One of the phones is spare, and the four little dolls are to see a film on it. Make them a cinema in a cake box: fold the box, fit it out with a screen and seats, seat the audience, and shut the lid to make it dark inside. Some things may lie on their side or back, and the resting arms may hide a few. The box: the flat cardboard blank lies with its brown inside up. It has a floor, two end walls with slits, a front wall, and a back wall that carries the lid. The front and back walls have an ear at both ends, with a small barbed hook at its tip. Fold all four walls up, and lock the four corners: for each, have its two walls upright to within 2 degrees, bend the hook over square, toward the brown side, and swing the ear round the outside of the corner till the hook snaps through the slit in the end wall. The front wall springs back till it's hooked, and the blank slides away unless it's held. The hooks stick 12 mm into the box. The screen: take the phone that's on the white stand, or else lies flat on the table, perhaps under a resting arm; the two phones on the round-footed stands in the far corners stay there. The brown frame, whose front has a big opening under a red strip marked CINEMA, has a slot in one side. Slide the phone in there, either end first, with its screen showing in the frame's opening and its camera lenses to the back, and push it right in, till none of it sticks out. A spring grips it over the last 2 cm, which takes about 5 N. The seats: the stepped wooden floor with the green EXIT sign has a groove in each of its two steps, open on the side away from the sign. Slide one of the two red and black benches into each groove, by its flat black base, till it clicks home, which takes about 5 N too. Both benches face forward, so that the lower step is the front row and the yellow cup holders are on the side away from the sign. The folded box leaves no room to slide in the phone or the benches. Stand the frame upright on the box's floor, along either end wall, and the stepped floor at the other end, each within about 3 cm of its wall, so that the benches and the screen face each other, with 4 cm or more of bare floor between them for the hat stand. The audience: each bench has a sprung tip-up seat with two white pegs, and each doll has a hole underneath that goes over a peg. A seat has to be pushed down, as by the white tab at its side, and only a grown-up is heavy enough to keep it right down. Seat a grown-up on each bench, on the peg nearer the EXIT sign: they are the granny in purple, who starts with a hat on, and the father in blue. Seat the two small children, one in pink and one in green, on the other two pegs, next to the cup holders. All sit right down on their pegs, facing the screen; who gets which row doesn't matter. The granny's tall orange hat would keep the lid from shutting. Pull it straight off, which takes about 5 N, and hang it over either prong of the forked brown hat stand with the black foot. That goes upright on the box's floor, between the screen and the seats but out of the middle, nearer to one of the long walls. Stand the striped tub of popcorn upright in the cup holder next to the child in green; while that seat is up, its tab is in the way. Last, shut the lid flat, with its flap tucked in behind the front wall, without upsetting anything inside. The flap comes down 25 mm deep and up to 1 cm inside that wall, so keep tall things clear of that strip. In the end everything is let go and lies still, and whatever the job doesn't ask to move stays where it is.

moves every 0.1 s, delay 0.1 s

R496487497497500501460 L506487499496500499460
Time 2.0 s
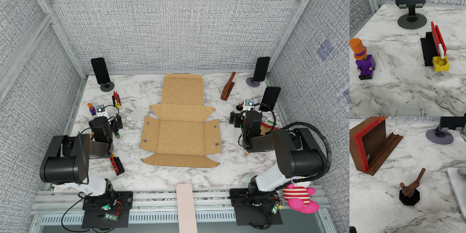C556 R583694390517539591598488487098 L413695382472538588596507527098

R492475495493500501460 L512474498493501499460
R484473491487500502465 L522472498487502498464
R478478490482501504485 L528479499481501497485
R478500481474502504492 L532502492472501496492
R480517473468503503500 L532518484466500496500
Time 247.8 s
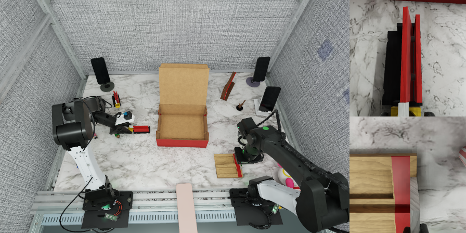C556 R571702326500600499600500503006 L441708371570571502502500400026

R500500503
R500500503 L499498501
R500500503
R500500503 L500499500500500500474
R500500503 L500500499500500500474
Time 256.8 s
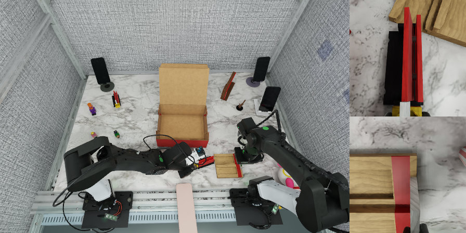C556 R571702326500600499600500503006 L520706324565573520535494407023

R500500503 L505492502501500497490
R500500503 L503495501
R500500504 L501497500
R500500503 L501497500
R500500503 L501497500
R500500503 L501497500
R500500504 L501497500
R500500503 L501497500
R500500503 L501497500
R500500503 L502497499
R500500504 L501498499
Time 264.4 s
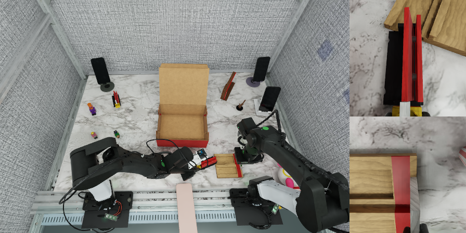C556 R571702326500600499600500503006 L523708323567571523537496407023

R500500503 L501500498
R500500503 L500501497
R500500503 L500501497
R500500503 L499501497
R500500503 L499501497
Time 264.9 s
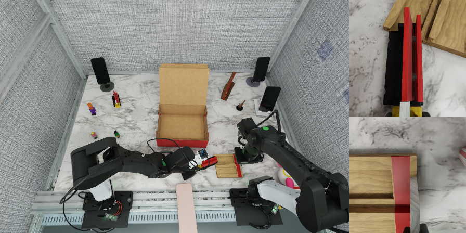C556 R571702326500600499600500503006 L523707323566571523536497407023

R500500503 L499501498
R500500503 L499501498
R500500503 L499501498
R500500503 L499501499
R500500503
R500500503 L500501501501503501490
R500500503 L500501503503506501490
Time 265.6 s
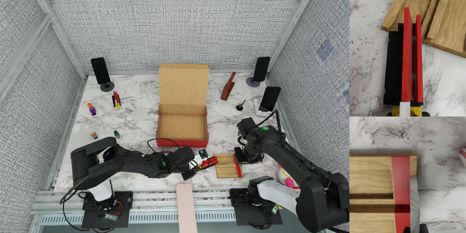C556 R571702326500600499600500503006 L523707322566572522535497406023

R500500503 L500501505504510502490
R500500503 L501501505504513501490
R500500503 L502501505503515501490
R500500503 L503501505503515501490
R500500503 L504501505502514500490
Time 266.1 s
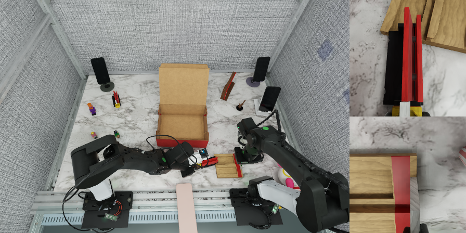C556 R571702326500600499600500503006 L523707325567572518525501403023

R500500503 L505501505501512500490
R500500503 L506501504500511500490
R500500503 L507501504500511500490
R500500503 L506501503500509500490
R500500503 L503501501500506499490
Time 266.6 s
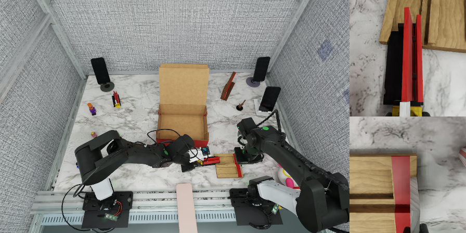C556 R571702326500600499600500503006 L525707328569572509511502401023

R500500503 L501501499500504499490
R500500503
R500500503
R500500503
R500500503 L501501498
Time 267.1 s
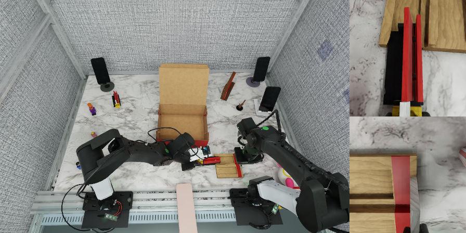C556 R571702326500600499600500503006 L525707328569572508510502400023

R500500503 L501501498
R500500503
R500500503
R500500503
R500500503
R500500503
R500500503
R500500503 L500500501499501500490
R500500503 L500499503499503500490
R500500503 L500498505499504500490
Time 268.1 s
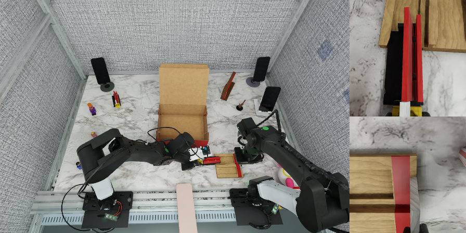C556 R571702326500600499600500503006 L525707329570571507508502400023

R500500503 L500497507499505500490
R500500503 L501497505499503501490
R500500503 L502496503
R500500503 L503495502
R500500503 L505495503
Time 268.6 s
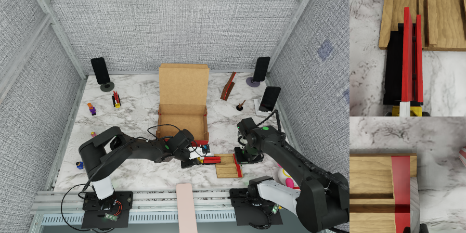C556 R571702326500600499600500503006 L525707330570571503504500400023

R500500503 L508495503
R500500503 L510495503
R500500503 L511496503
R500500503 L512495502
R500500503 L513495502
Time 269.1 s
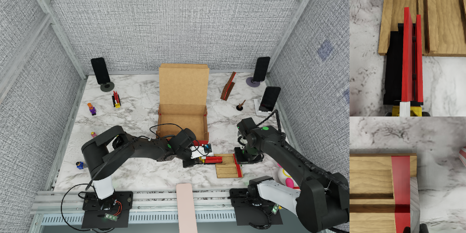C556 R571702326500600499600500503006 L528707330570571502503499400023

R500500503 L513496502
R500500503 L513495502
R500500503 L513495502
R500500503 L510495502
R500500503 L510496502
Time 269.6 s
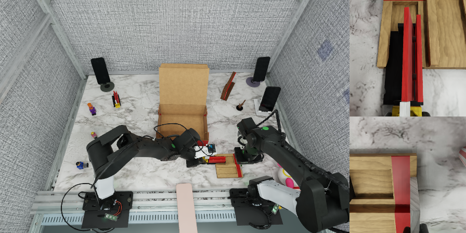C556 R571702326500600499600500503006 L532707330570571501502500400023

R500500503 L510495502
R500500503 L510495502
R500500503 L507495502
R500500503 L505496501
R500500503 L504496501
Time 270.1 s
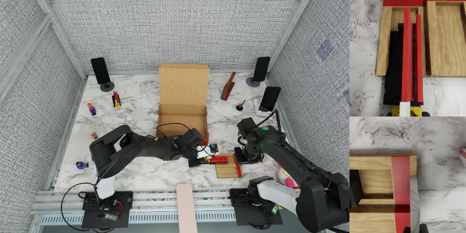C556 R571702326500600499600500503006 L534707330570571501502500400023

R500500503 L504495502
R500500503 L504496501
R500500503 L503496502
R500500503 L502496502
R500500503 L502497502
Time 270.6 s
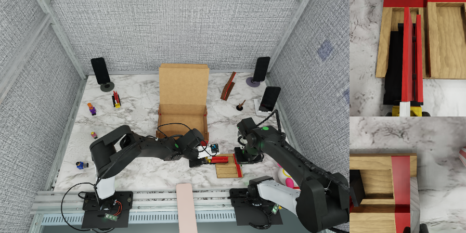C556 R571702326500600499600500503006 L534707330569572502503500400023

R500500503 L502497502
R500500503 L501497502
R500500503 L501497502
R500500503 L501497502
R500500503 L501497502
R500500503 L501497502
R500500503 L501497502
R500500503 L501498502
R500500503 L501497502
R500500503 L505498502
R500500503 L510498502
R500500503 L514499502
R500500504 L518499503
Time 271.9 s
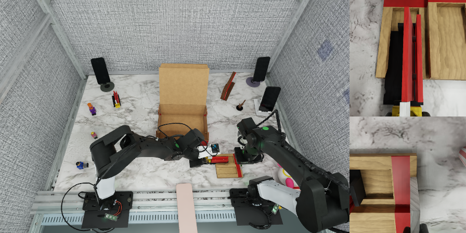C556 R571702326500600499600500503006 L534707330568573502504500400023

R499500503 L520499503501500497490
R497499503 L518500503501500497490
R496499503 L513500502501500497490
R495499503 L512500502
R495500502 L514501502
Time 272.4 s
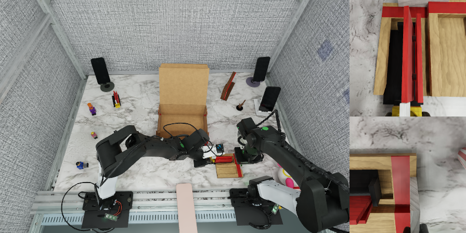C556 R571702326501600500600499503006 L539707330568573503504500400023

R494499502 L514501502
R495499503 L511501502
R495499503 L507501502
R496499503 L506501502
R496499503 L506501502
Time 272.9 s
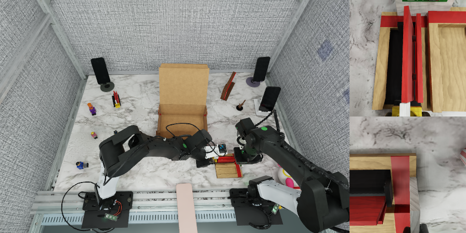C556 R570702326501600500600499504006 L541707330568573503504501400023

R499499503 L503500502
R502499503 L500500503
R503499503 L498500502
R502499503 L498500502
R502499502 L498500502
R502499502 L498500502
R502499502 L498500502
R502499502 L498500502
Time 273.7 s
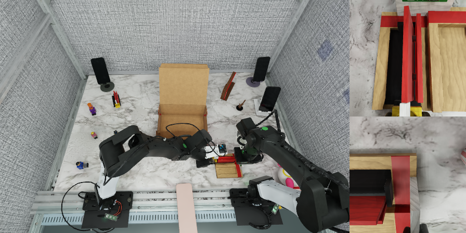C556 R570702326500600499600500504006 L541708330569573503504501400023

R502499502 L498499502
R501499502 L498499501
R501499502
R501499502
R501499502
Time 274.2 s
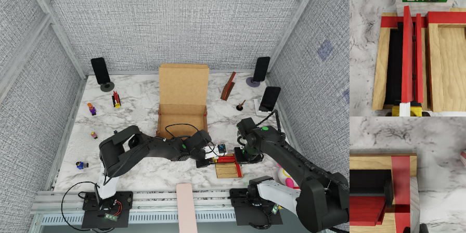C556 R571702326500600499600500504006 L541708330570572503504501400023

R501499502
R501499502
R501499502
R501499502
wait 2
L499500499500501500514
L499500499500501500509
L499500499500500500508
L499500502
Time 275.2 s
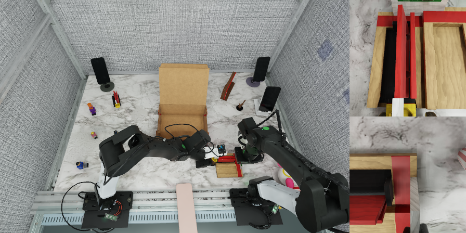C556 R571702326500600500600500502006 L541708330571571501502500400032

L499500502
L499500502
L495491501
L491482501
L488474501
L487472501
